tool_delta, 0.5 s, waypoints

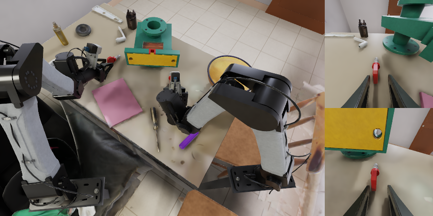R 71 586 412, 3 31 95, 100 -6 -1, 39. L -218 572 517, 54 29 79, 83 -3 -56, 39. Camera 605, 4 89 46, 100 -4 0

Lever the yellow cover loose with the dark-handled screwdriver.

R562520458528508499511 L514544453511479490507
